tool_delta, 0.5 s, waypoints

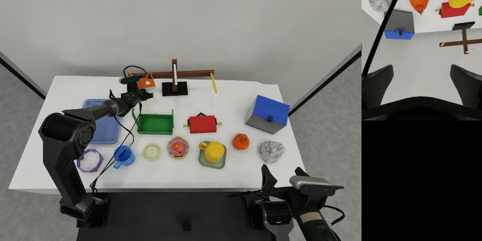R 317 536 107, 2 45 89, -100 -7 6, 99. L -176 701 514, 9 65 76, -99 9 4, 24. Camera 859, 2 89 46, 100 -2 0

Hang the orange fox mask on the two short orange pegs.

L515516513481492499476
